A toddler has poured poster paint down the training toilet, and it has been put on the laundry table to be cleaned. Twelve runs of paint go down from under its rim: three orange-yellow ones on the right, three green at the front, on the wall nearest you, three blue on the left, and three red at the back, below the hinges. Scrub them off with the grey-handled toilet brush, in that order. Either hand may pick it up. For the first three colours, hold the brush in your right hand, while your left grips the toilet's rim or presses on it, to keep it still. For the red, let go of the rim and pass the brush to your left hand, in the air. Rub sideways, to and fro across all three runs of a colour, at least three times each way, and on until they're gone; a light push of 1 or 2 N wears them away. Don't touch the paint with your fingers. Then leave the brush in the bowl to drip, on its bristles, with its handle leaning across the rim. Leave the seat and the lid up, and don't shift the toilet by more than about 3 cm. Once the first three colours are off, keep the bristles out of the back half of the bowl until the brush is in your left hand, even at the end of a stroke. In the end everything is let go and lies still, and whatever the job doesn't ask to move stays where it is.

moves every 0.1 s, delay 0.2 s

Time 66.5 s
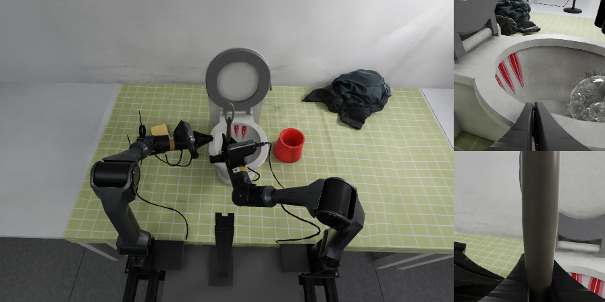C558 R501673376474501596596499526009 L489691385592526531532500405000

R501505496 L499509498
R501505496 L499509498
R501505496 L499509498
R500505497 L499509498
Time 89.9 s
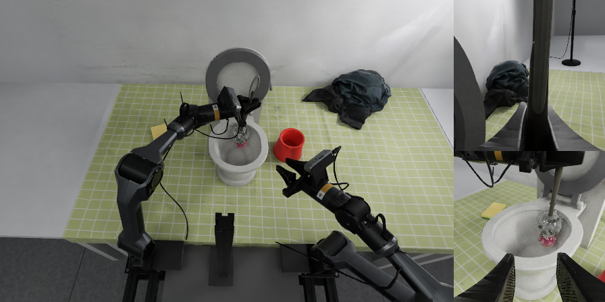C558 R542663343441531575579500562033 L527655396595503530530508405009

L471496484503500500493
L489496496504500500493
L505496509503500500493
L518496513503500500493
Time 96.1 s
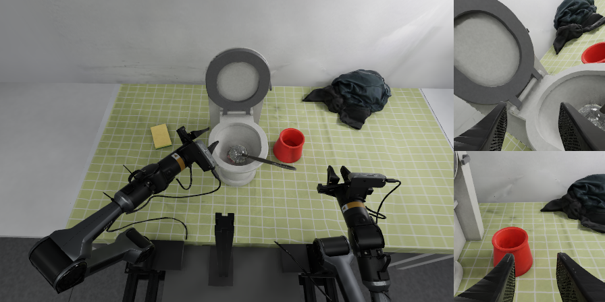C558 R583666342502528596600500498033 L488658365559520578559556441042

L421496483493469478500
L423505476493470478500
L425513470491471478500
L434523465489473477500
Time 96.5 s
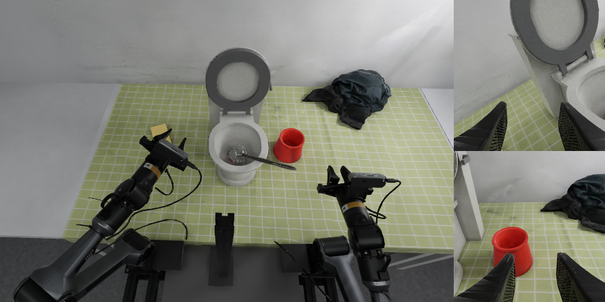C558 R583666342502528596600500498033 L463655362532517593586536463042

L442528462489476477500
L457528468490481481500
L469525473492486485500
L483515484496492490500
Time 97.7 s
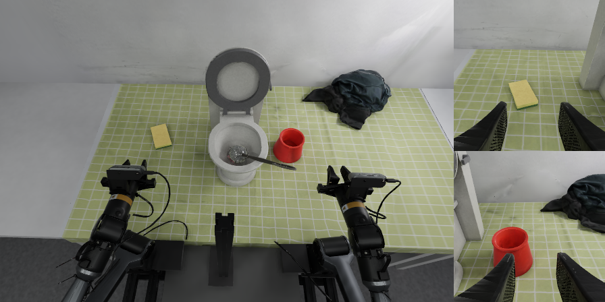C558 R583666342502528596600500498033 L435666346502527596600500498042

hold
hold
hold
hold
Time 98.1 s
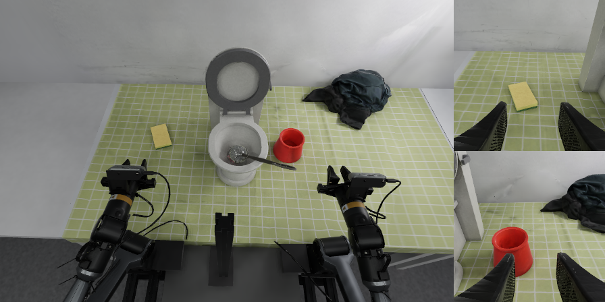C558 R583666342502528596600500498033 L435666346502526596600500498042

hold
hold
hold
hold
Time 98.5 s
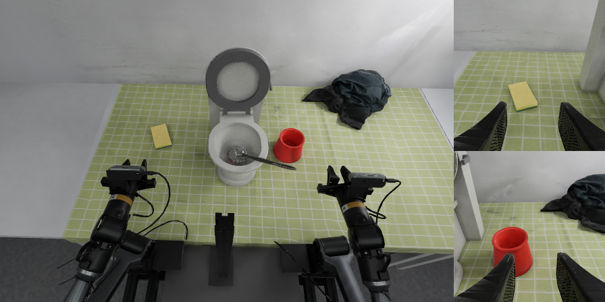C558 R583666342502528596600500498033 L435666346502526596600500498042

hold
hold
hold
hold
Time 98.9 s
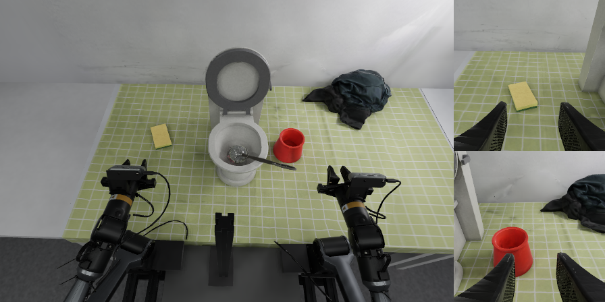C558 R583666342502528596600500498033 L435666346502526596600500498042

hold
hold
hold
hold
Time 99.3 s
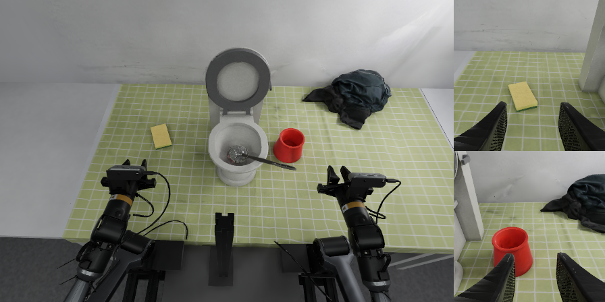C558 R583666342502528596600500498033 L435666346502526596600500498042

done
